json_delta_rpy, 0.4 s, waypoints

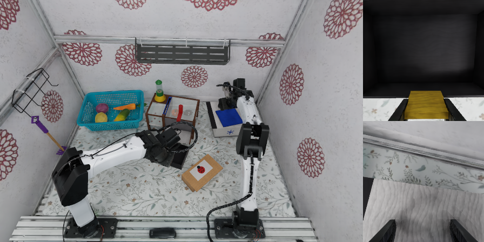R 614 -320 114, 57 15 -81, 24 -97 -1, 63. L 258 12 116, 27 -13 -95, -36 -93 2, 40. Camera -147 -51 881, 64 -1 -77, 0 -100 2

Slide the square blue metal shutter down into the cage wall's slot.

{"right": {"position": {"x": -4.6, "y": 0.0, "z": -10.6}, "rotation": {"roll": -1.0, "pitch": 1.8, "yaw": 0.0}, "grip": 0.70}, "left": {"position": {"x": 6.7, "y": -19.9, "z": -26.2}, "rotation": {"roll": 1.0, "pitch": -0.8, "yaw": 8.5}, "grip": 0.27}}
